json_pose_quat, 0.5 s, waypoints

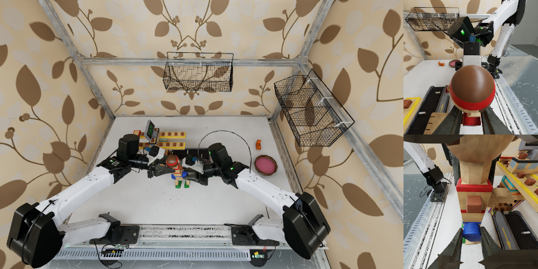R 205 -8 198, 4 89 -45, 100 -4 1, 32. L 207 44 263, -6 -97 -22, -100 6 0, 31. Camera -112 -76 867, 63 1 -78, 1 -100 0
{"right": {"position": [0.205, -0.008, 0.198], "rotation": [0.359, -0.614, -0.591, -0.380], "gripper": 0.032}, "left": {"position": [0.207, 0.044, 0.263], "rotation": [0.455, 0.535, -0.568, 0.430], "gripper": 0.031}}

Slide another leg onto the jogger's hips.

{"right": {"position": [0.204, -0.009, 0.197], "rotation": [0.361, -0.614, -0.592, -0.378], "gripper": 0.047}, "left": {"gripper": 0.006}}
